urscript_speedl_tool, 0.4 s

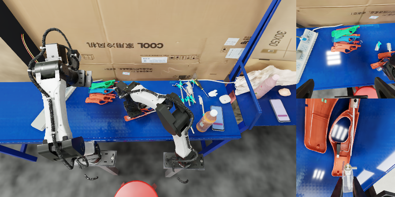R -73 895 386, -7 99 -8, 45 -4 -89, 15. L -290 639 442, 3 88 47, 100 -2 -3, 94. Camera 951, 2 88 48, 100 -2 0

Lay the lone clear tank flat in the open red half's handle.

speedl(in_tool([0.002, -0.003, 0.025, 0.01, -0.01, 0.00]), a=5) # right
rq_move(229) # right
speedl(in_tool([0.000, 0.000, 0.000, 0.00, 0.00, 0.00]), a=5) # left
rq_move(0) # left
